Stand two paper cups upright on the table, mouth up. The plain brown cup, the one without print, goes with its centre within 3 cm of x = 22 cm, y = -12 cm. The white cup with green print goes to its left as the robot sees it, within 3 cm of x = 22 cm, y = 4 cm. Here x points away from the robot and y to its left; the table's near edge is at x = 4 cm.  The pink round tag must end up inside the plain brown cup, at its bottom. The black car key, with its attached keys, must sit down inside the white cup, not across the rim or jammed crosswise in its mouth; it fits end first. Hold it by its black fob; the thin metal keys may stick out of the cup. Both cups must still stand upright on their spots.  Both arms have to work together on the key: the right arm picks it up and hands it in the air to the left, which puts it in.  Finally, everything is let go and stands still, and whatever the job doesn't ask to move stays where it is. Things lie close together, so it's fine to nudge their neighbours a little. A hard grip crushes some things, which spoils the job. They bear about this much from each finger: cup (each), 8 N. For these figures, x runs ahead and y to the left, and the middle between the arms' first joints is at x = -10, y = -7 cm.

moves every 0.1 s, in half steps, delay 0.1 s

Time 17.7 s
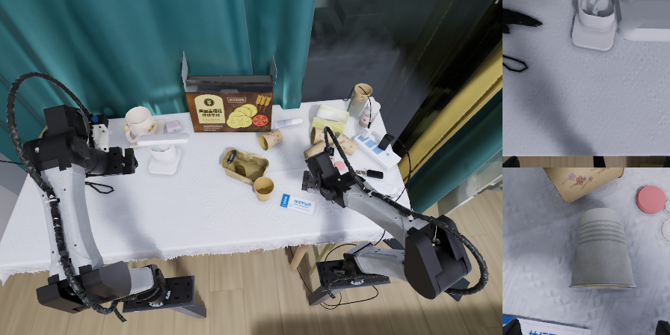C558 R557704364510581557599500483087 L410651348497588547600499510094

R515512480492498501500
R515514480492498501500
R515510482492498501500
R509506483494498501500
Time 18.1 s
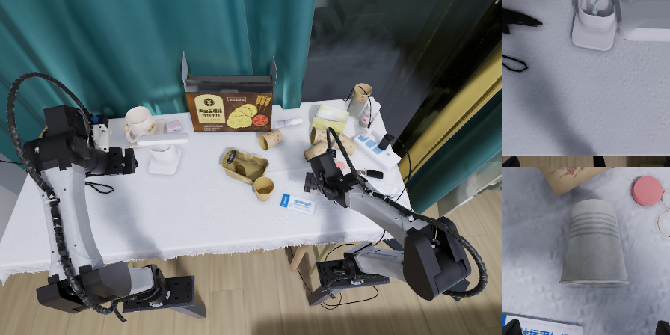C558 R560706363510583554598499483087 L410651348497588547600499510094

R504504486
R502502486
R502502486
R504502486
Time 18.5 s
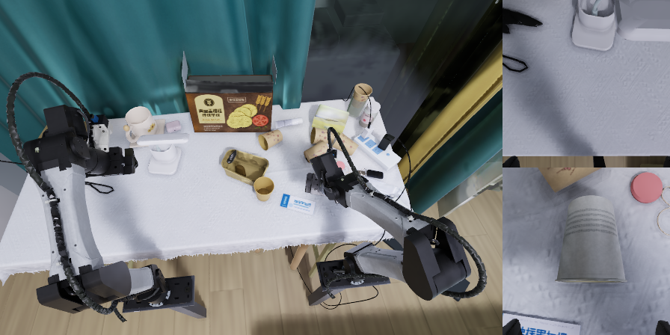C558 R560706363510584554599499483087 L410651348497588547600499510094

R504500488
R504500490
R501500494
R501502496
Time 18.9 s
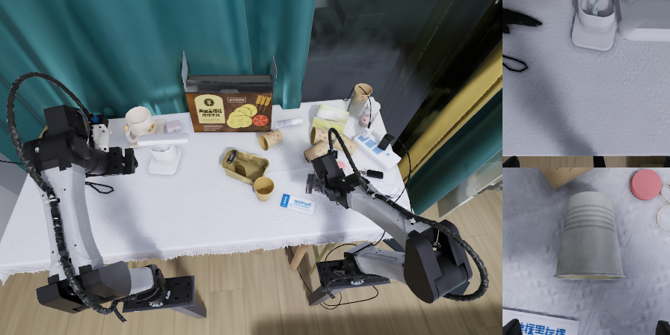C558 R560706362509584553599500484087 L410651348497588547600499510094

hold
hold
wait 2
R496518524506500503500
R495532542510498504500
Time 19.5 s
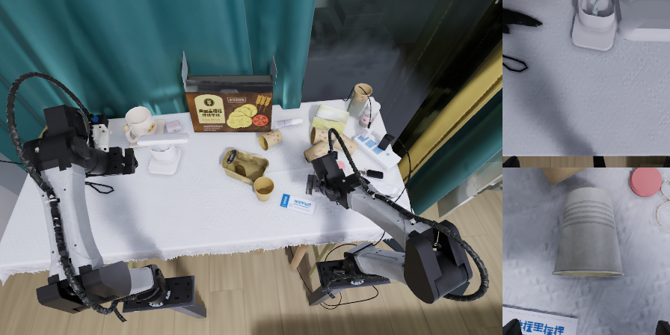C558 R560707362509584553599499484087 L410651348497588547600499510094

R495536548510498504500
R493534545508498503500
R493526543508498503500
R496526536506500503500
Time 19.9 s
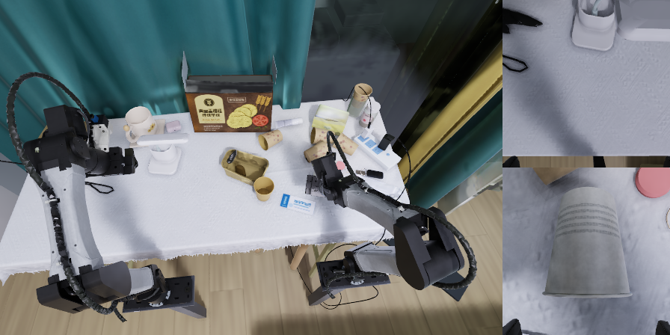C558 R561714366509584553599500483087 L410651348497588547600499510094

R500528528
R499522522
R497518520504498501500
R497514518
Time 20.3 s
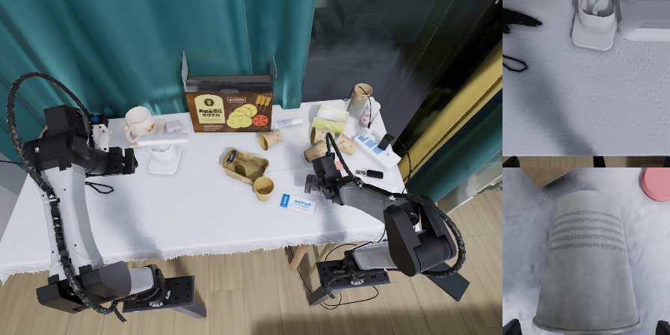C558 R562717368509584553599500483087 L410651348497588547600499510094

R499516516500500500500
R502518514
R500520512
R498512512
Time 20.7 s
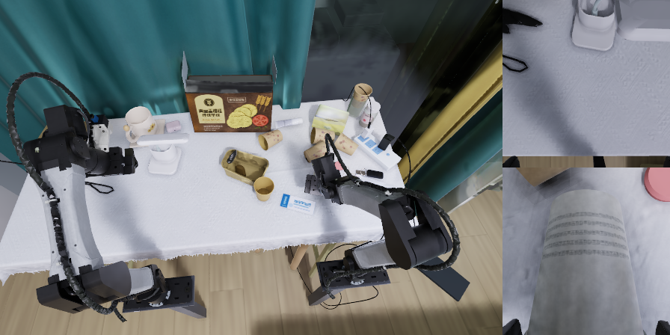C558 R562720369510585552599499483087 L410651348497588547600499510094

R496508510
R498504510
R499504508
R499506506
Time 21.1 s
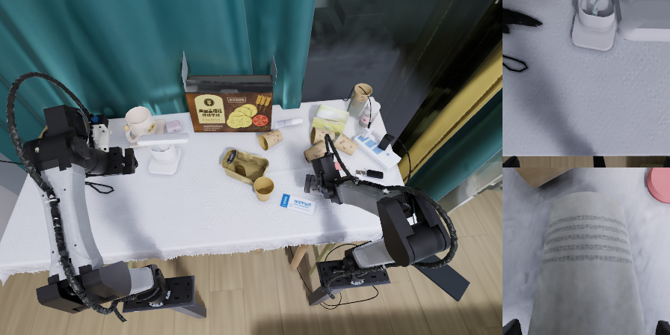C558 R562720370509584553599500483087 L410651348497588547600499510094

R499506506
R499504504500500500481
R499502504500500500481
R500500502500500500489
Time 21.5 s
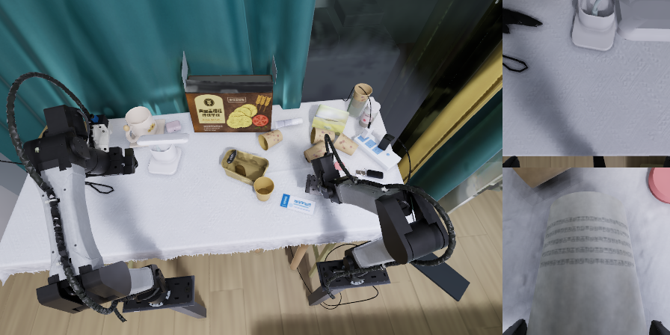C558 R562721370509585553599500483074 L410651348497588547600499510094

R500500502
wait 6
R497470493
R492442487
R481414481499490492500
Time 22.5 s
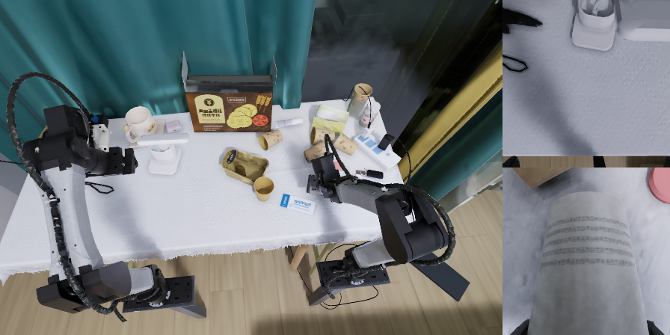C558 R562721370510585552599499483070 L410651348497588547600499510094

R471394481499480482500
R463404478494470471500
R468422473490466462500
R474438470488464458500
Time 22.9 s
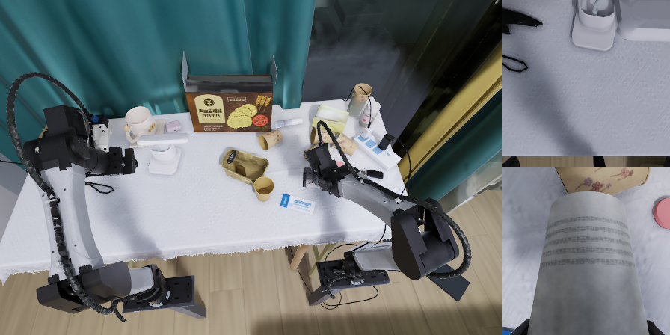C558 R554704370508584554600492497070 L410651348497588547600499510094

R476444472489464454500
R475450478491464454500
R473452482491462454500
R472456483493462454500
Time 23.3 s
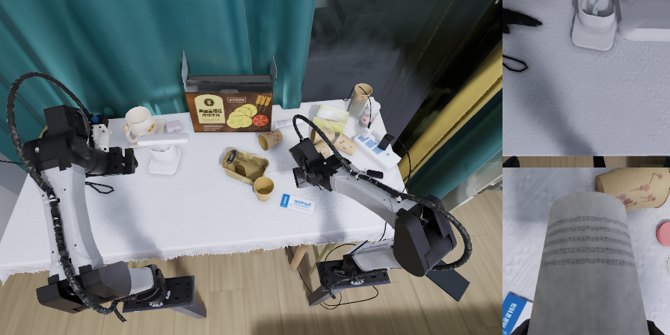C558 R546697368512585552595475518070 L410651348497588547600499510094

R472454485493462454500
R470458487495462455500
R469460489495462455500
R469462489495460455500
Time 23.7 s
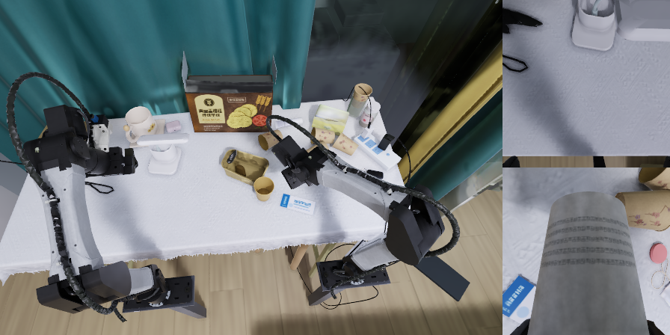C558 R539692367516584552585461536070 L410651348497588547600499510094

R469464489495460455500
R469466491497460455500
R469466491497460455500
R469468493497460455500
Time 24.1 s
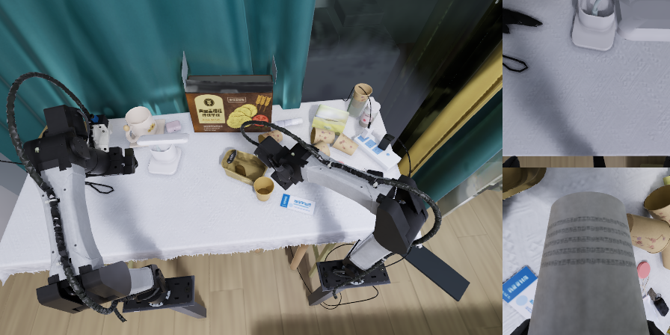C558 R530688367521582553564448556070 L410651348497588547600499510094

R467468493497460455500
R467472493497460455500
R467474493497458455500
R466474495497458455500
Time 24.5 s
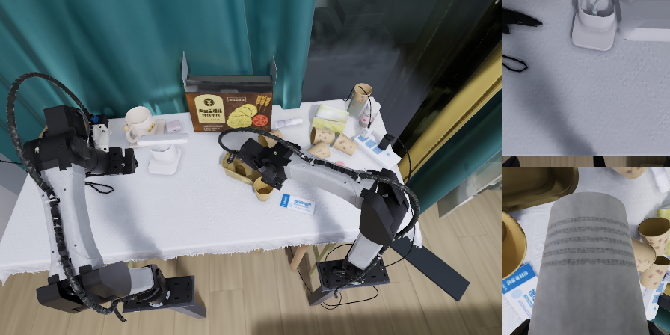C558 R522686367524580555541440569070 L410651348497588547600499510094

R466474495497458455500
R464476494497458455500
R464478494497458453500
R464482494497456453500
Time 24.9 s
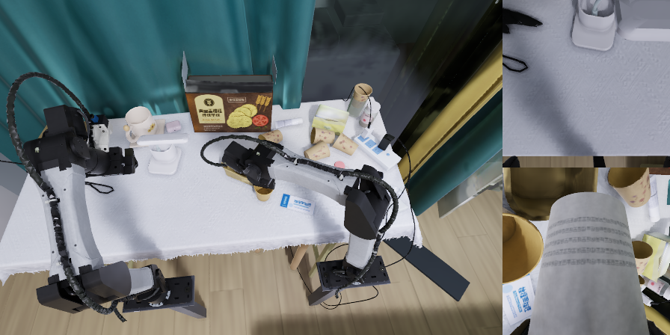C558 R514684367525578558518437576070 L410651348497588547600499510094

R464482494497456453500
R462484494497456453500
R460484494497456455500
R460486496497456455500
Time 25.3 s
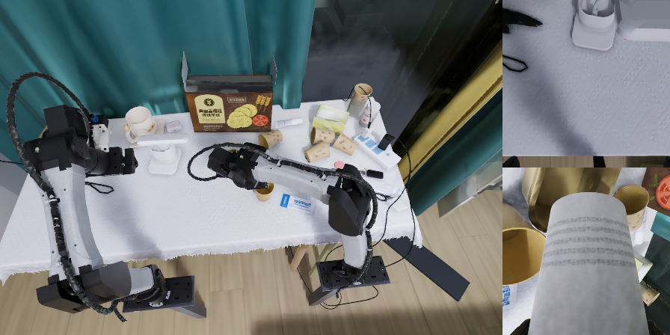C558 R505684367526574562487440579070 L410651348497588547600499510094

R462488494497456453500
R460490496497456453500
R459492493497456453500
R457496493495456453500
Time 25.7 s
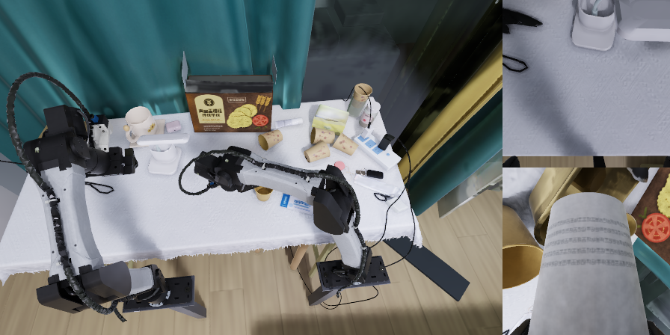C558 R496685367526572565460446575070 L410651348497588547600499510094

R459496493498456451500
R457500493498456451500
R457502493498454451500
R455506493498454451500
